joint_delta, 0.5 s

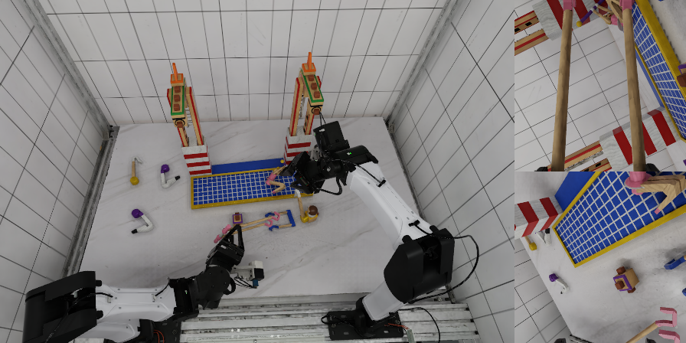R joints 17 93 85 -51 -29 58, 357 -109 205, 27 59 -76, -44 -63 -64, 47. L joints -73 75 19 38 -54 100, 218 51 148, 93 -31 -18, -3 43 -90, 53. Camera -99 -2 933, 55 -2 -83, -4 -100 0

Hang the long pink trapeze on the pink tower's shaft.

R561560656278487724497 L493499487589461515460
